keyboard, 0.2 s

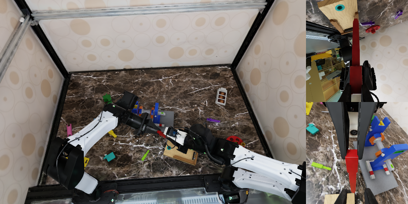R 76 760 308, -71 54 46, 37 -27 89, 23. L 16 738 320, 86 47 -22, 37 -25 90, 15. Camera 927, 0 84 54, 100 0 0

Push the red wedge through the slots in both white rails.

R> d2 w2 L> x15
